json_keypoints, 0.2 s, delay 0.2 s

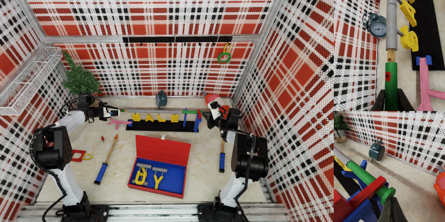R 472 -283 152, 76 59 -27, 62 -79 0, 0. L 505 234 148, 56 -63 -54, -68 3 -74, 18. Camera -124 -61 882, 65 -1 -76, -1 -100 0
{"right": {"points": [381.3, -354.2, 184.2, 466.2, -275.1, 152.2, 478.5, -290.8, 152.2]}, "left": {"points": [438.3, 310.6, 212.3, 492.5, 235.0, 134.2, 518.0, 234.0, 162.0]}}

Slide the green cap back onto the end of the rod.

{"right": {"points": [381.2, -354.3, 184.2, 466.2, -275.1, 152.4, 478.6, -290.9, 152.5]}, "left": {"points": [436.9, 295.0, 214.9, 492.2, 219.7, 137.9, 514.6, 219.0, 161.4]}}
